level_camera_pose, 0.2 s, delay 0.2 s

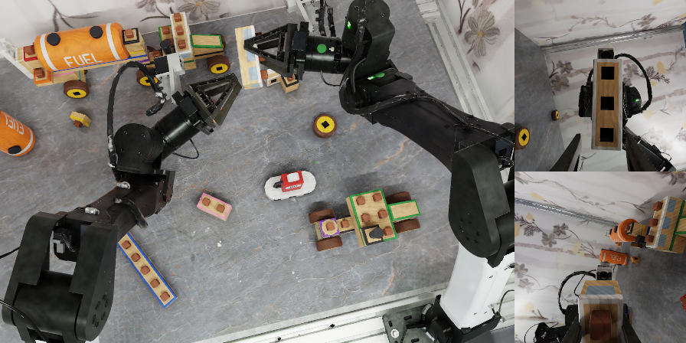R -7 537 361, -99 6 13, 9 97 24, 31. L -43 557 305, 79 -21 57, -9 -97 -23, 43. Camera 759, 0 96 27, 100 0 0
R498634340401506513509597524031 L489639326579479557491403477043

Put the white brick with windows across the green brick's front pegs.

R498634340401506513509597524000 L488638326579478557490403476043
